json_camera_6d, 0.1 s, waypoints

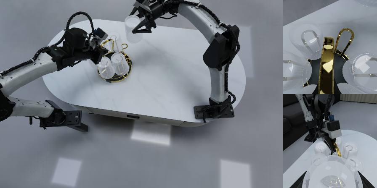R -39 -294 700, -88 42 20, -33 -87 36, 69. L -174 -211 801, 57 -28 77, 69 67 -26, 6. Camera 854, -2 -35 -94
{"right": {"position": [-0.039, -0.294, 0.700], "rotation": [-0.330, -0.254, -0.909, -0.332, -0.870, 0.364], "gripper": 0.069}, "left": {"position": [-0.174, -0.211, 0.801], "rotation": [0.446, -0.683, -0.578, 0.691, 0.673, -0.262], "gripper": 0.006}}

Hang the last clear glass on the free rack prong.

{"right": {"position": [-0.075, -0.277, 0.723], "rotation": [-0.318, -0.263, -0.911, -0.328, -0.871, 0.366], "gripper": 0.062}, "left": {"position": [-0.174, -0.211, 0.801], "rotation": [0.447, -0.682, -0.579, 0.690, 0.675, -0.262], "gripper": 0.000}}
